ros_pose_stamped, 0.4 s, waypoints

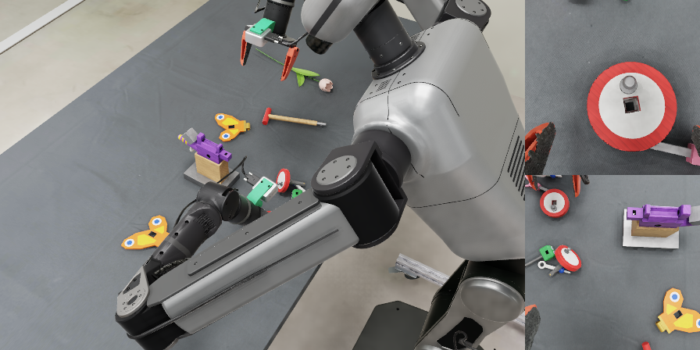R 357 -122 302, 4 46 -89, 100 -1 4, 97. L 248 80 45, -9 -57 -82, -99 17 -1, 77. Camera -115 694 983, 34 -58 -74, -86 -50 0
right_pose: {position: {x: 0.3570, y: -0.1216, z: 0.3023}, orientation: {x: -0.686, y: -0.688, z: -0.181, w: 0.152}}
right_gripper: {position: 0.0974}
left_pose: {position: {x: 0.2482, y: 0.0802, z: 0.0445}, orientation: {x: 0.613, y: -0.731, z: 0.198, w: 0.226}}
left_gripper: {position: 0.0767}

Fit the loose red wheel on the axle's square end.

right_pose: {position: {x: 0.3571, y: -0.1217, z: 0.3024}, orientation: {x: -0.686, y: -0.688, z: -0.181, w: 0.153}}
left_pose: {position: {x: 0.2434, y: 0.0587, z: 0.0188}, orientation: {x: 0.615, y: -0.729, z: 0.198, w: 0.226}}
left_gripper: {position: 0.0762}
